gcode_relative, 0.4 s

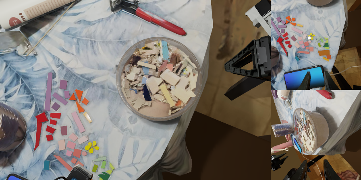R 103 -180 128, 55 53 -65, -46 -46 -76, 31. L 183 208 135, 10 -45 -89, -99 -10 -6, 25. Camera 136 70 807, 12 -13 -98, -76 -66 0

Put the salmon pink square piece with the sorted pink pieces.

T1 G91 G1 X0.0 Y0.0 Z0.0 A0.0 B0.0 C0.0 S30.0
T2 G91 G1 X-0.7 Y-0.3 Z-0.6 A-0.1 B0.1 C-0.3 S24.3
